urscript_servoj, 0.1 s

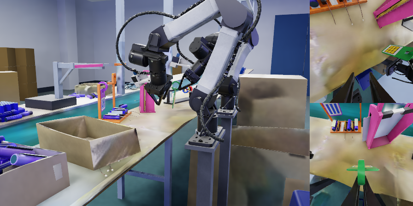R joints 64 55 37 -43 31 42, 177 -56 124, 64 14 -75, 23 -97 1, 9. L joints -7 68 42 -52 29 -1, 203 114 95, 12 -51 -85, -20 -86 48, 34. Camera -165 1025 258, 39 -90 -18, -92 -39 0
servoj([1.1150, 0.9661, 0.6392, -0.7453, 0.5405, 0.7335]) # right
rq_move(229) # right
servoj([-0.1224, 1.1926, 0.7351, -0.9044, 0.5050, -0.0096]) # left
rq_move(161) # left

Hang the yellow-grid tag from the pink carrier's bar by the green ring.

servoj([0.7650, 0.7910, 0.5534, -0.6092, 0.1852, 0.1832]) # right
rq_move(255) # right
servoj([-0.1451, 1.1099, 0.6409, -0.6206, 0.7909, 0.0013]) # left
rq_move(157) # left
